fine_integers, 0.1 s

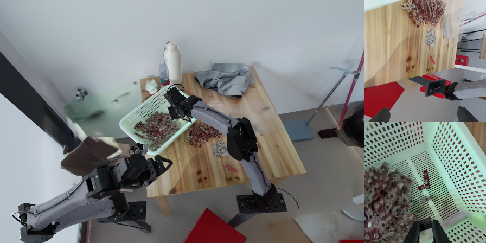R 443 40 125, 56 13 -82, 29 -96 5, 17. L 109 106 216, 39 -67 -62, 15 -62 77, 79. Camera -182 35 976, 55 -1 -84, -5 -100 -2
44301,3998,12475,-29184,-4488,-9334,1703,10950,10556,21572,22396,3922,3812,7882

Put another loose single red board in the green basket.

46633,6153,9839,-28226,-5411,-9587,1286,10931,10575,21567,22401,3898,3828,7976
